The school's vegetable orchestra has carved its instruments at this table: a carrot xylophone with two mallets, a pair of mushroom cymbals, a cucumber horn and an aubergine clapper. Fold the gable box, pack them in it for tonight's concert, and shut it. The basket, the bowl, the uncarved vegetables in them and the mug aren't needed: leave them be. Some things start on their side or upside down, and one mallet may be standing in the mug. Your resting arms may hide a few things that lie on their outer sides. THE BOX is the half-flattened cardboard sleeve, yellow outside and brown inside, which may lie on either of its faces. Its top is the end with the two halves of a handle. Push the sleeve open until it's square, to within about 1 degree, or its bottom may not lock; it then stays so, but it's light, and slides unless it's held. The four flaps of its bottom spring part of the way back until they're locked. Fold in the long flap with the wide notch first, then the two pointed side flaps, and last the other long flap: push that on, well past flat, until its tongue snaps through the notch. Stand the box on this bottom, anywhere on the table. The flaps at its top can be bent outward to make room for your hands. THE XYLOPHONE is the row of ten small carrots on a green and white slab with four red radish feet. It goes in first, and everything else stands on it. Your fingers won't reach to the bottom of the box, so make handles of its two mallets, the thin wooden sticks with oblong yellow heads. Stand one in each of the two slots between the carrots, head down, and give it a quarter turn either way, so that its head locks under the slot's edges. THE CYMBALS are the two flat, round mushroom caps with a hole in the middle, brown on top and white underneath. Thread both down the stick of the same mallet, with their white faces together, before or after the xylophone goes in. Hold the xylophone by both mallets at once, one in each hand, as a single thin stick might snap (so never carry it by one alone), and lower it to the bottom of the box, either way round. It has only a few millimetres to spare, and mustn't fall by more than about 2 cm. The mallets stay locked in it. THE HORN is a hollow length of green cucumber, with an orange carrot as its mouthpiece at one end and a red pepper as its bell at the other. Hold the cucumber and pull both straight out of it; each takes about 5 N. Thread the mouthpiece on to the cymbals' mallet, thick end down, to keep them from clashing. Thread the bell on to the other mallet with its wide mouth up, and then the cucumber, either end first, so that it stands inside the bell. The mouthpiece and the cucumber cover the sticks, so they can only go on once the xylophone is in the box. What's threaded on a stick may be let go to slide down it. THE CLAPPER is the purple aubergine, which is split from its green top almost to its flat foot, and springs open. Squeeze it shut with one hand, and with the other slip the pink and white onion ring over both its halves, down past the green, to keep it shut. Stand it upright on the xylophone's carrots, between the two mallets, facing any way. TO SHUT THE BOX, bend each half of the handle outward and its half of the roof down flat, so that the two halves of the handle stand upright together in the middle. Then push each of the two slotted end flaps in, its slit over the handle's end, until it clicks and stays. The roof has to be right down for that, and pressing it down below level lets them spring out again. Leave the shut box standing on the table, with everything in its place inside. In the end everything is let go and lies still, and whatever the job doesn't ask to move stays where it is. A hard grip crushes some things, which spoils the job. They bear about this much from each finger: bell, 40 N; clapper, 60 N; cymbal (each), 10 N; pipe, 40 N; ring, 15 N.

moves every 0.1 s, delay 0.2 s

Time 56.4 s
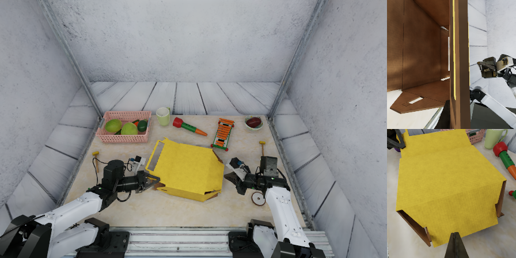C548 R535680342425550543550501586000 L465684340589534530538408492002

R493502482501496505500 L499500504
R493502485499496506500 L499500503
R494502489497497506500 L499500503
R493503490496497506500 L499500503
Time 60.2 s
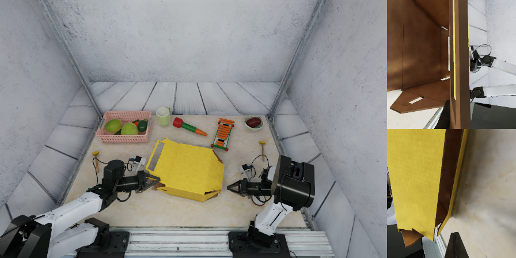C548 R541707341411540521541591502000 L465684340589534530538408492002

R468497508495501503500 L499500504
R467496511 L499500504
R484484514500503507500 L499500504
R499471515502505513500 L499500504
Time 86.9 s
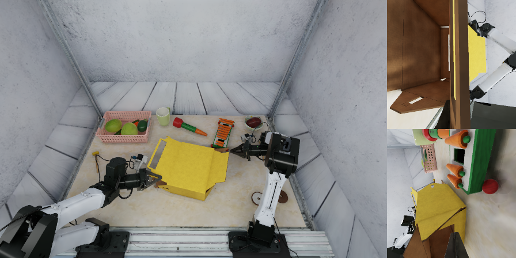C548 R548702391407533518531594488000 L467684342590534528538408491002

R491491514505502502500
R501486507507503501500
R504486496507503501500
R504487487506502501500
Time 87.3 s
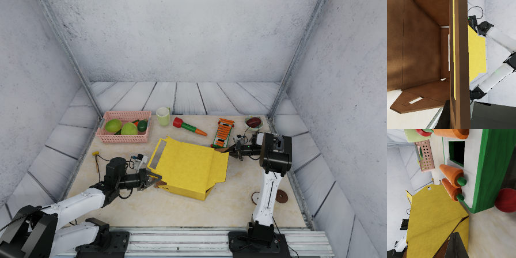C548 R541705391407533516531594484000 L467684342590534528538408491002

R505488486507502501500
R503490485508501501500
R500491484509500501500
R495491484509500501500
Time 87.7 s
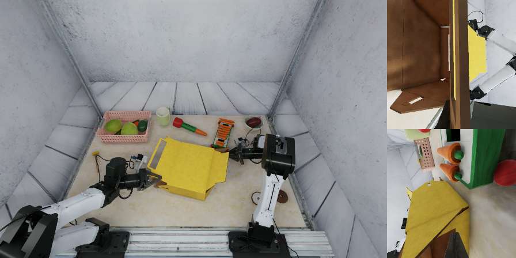C548 R542704384407533517530593481000 L467684342590534528538408491002

R492491485510499500500
R487492487510500500500
R483495491509500501500
R476495494508500501500
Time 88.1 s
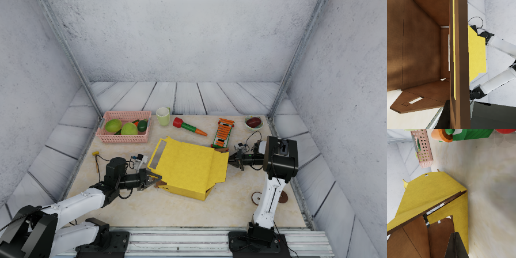C548 R540705376407533517530594482000 L467684342590534528538408491002

R473494499508500501500
R473492503509500501500
R474490508509501501500
R476490513509501501500
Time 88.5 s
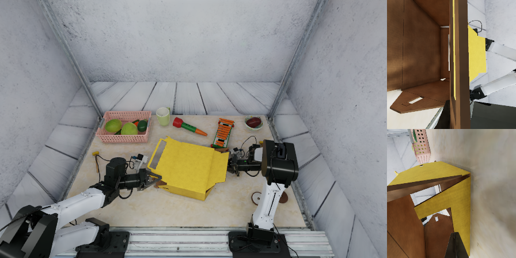C548 R531706369407534516531593482000 L467684342590534528537408491002

R478490516508502501500
R487490518509502501500
R494490516508502500500
R514489515508502499500
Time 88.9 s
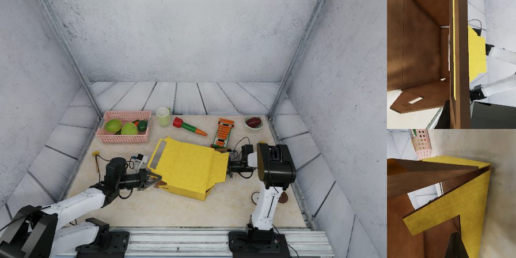C548 R523706369407532516529594481000 L467684342590534528537408491002

R529490512508502498500
R534489512508501497500
R540491508507500496500
R536494500505498496500
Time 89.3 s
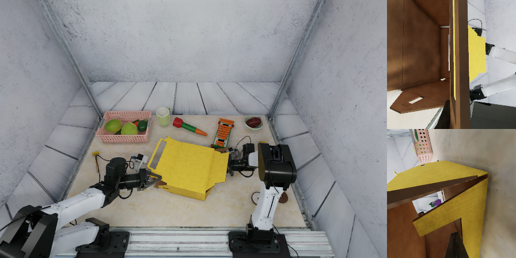C548 R530704372408533520530594482000 L467684342590534528537408491002

R532499496503497496500
R528499494501497495500
R522498494501496494500
R519497496501496494500
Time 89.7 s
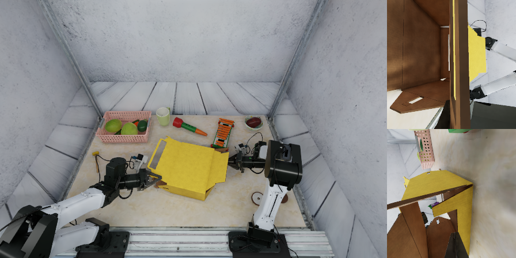C548 R541702374409535522533593485000 L467684342590534528537408491002

R517498497501497494500
R515500498500498495500
R512501499500498495500
R512501501501498496500
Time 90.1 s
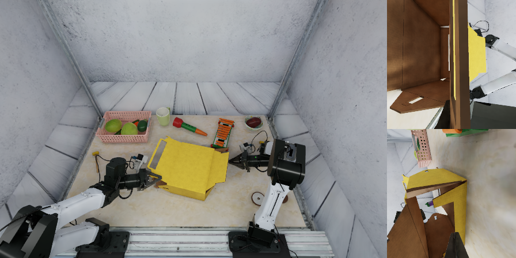C548 R546700372410539520537592485000 L467684342590534528537408491002

R512501502501498496500
R512501502501499496500
R511501502501499496500
R508501503502499497500
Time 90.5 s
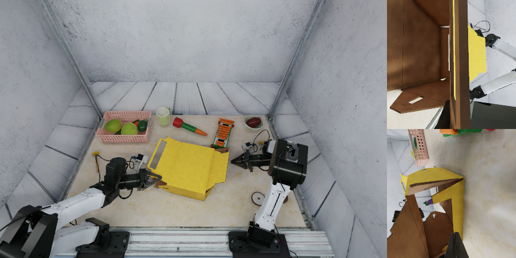C548 R549699372411542519540590484000 L467684342590534528537408491002

R506501504502499498500
R505502504503499498500
R505502504502499498500
R505503504502499498500
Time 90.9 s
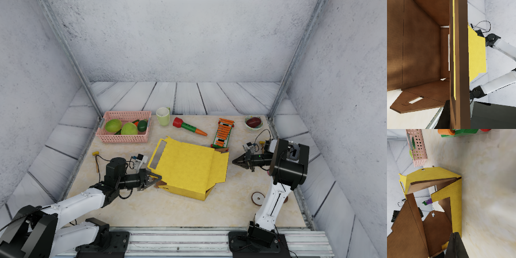C548 R550699372412543518541590484000 L467684342590534528537408491002

R505502505
R504502504
R502502502
hold
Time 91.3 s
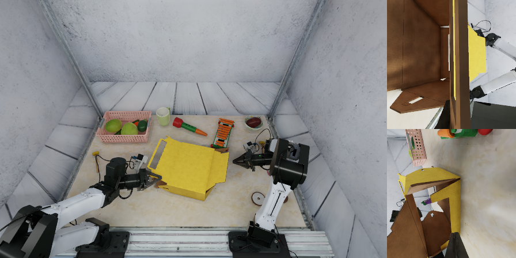C548 R551700373412544518542590485000 L467684342590534528537408491002

hold
hold
hold
hold
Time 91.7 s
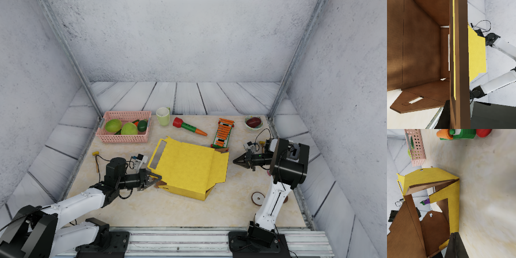C548 R551700373412544518542589486000 L467684342590534528537408491002

R501496515502500504500
R501492529504500507500
R500492528504501507500
R498488529505501510500
R498484532505501512500
R498486529504501511500
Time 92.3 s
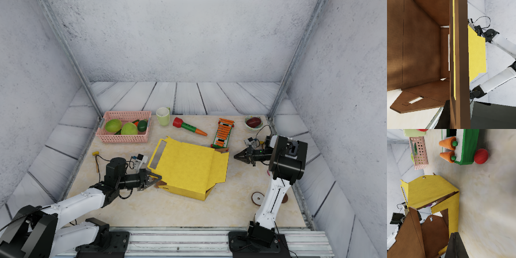C548 R554700381411541520540591489000 L467684342590534528537408491002

R492486526504501511500
R488484524503501512500
R479486522502500510500
R471489516500500508500
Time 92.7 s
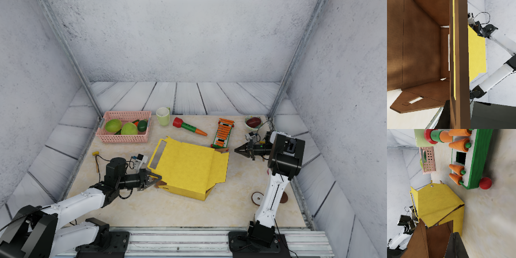C548 R555697391409534522534594494000 L467684342590534528537408491002

R466492510499501506500
R465492508500501505500
R477485509503502504500
R489479511506502503500
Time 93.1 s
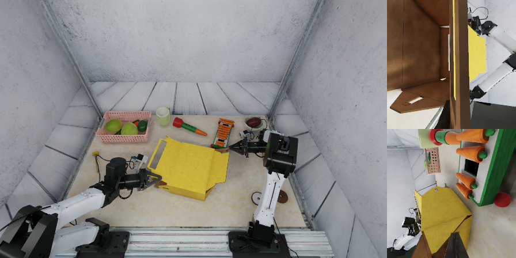C548 R545700393407531520530595490000 L467684342590534528537408491002

R497480501505502503500
R499484488504502503500
R499486479503501504500
R500487477504501503500
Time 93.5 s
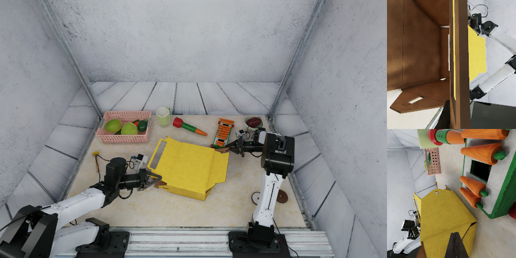C548 R543699394407531521530595490000 L467684342590534528537408491002

R499487478506501503500
R496488475506500503500
R492488476507499502500
R488488478508499502500
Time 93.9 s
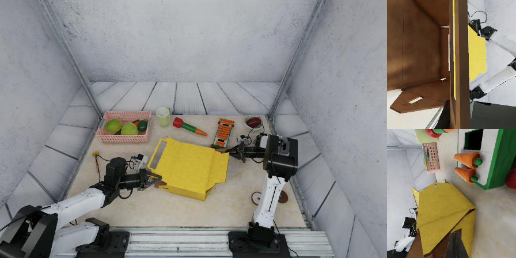C548 R543700385407531521529595487000 L467684342590534528537408491002

R484491480507499502500
R480495483507499502500
R474494487506500502500
R469493490506500503500
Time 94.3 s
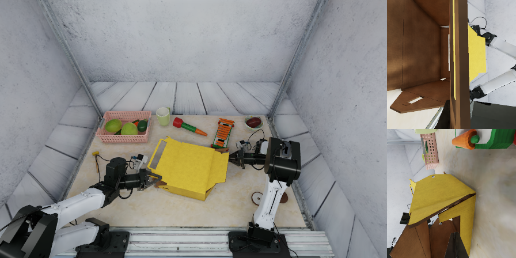C548 R540701377407531521529595488000 L467684342590534528537408491002

R468489495506500503500
R469487502507500502500
R472486507507501502500
R474486509506501502500
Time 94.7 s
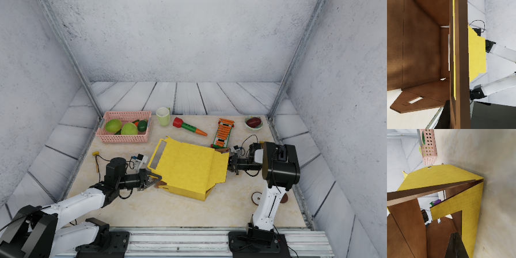C548 R530703371407530520528595488000 L467684342590534528537408491002

R484487510506502501500
R489485509507501501500
R507485505508500501500
R523485503508499500500
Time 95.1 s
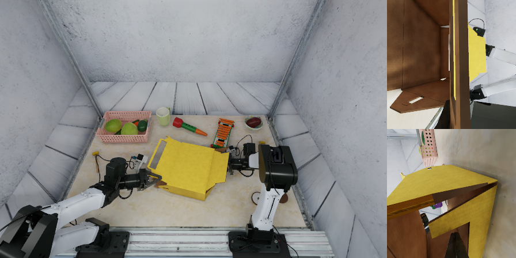C548 R526703373407530522528595486000 L467684342590534528537408491002

R533485502508499499500
R538485504506497497500
R532491498502495497500
R525495494499494497500
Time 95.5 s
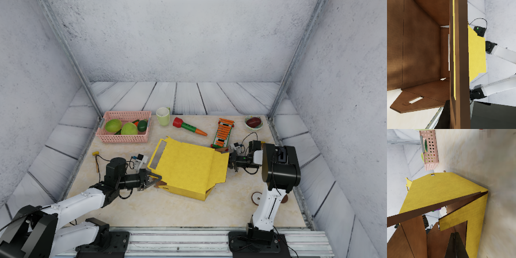C548 R536700377409532526531595491000 L467684342590534528537408491002

R512498488498495498500
R507497491497494496500
R505496498497494494500
R506496505498494493500
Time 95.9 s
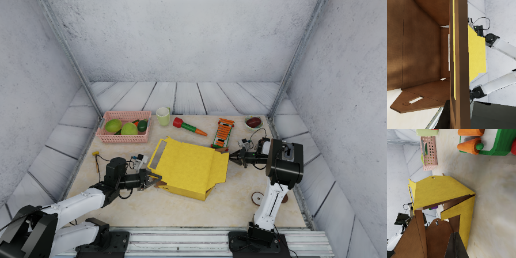C548 R544699378409535523534594492000 L467684342590534528537408491002

R505497503498495493500
R504499500497496494500
R504500500497497495500
R504499501497497496500
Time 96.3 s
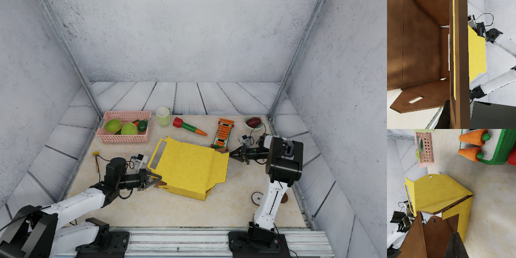C548 R546697381411542518541591494000 L467684342590534528537408491002

R504499502498498496500
R504499503498498496500
R503499501498498497500 L499501502
hold
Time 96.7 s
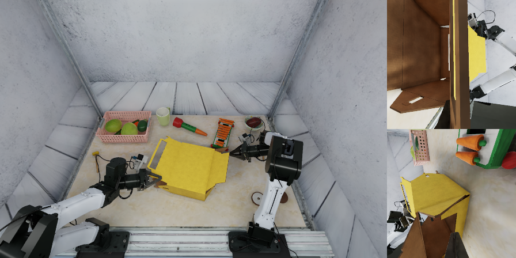C548 R547696382412546515545589494000 L467684342590534528537408491002

R500501498
R500501497
hold
hold
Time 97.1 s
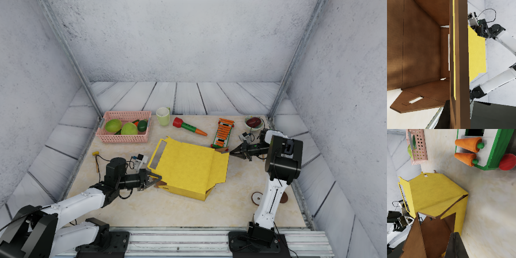C548 R548696382413547514547588493000 L467684342590534528537408491002

hold
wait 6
R511499510501503506500
R522497520503506511500
R524496523503507513500
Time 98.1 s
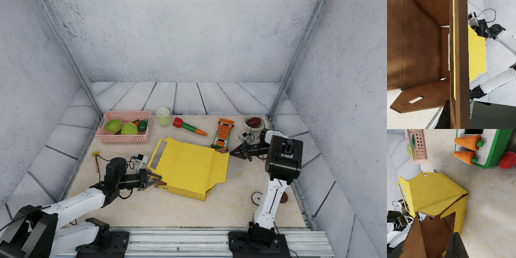C548 R548696382413547513547588493000 L467684342590534528537408491002

R514491529504506515500
R501486535504504516500
R494484536505502515500
R492486523503502512500
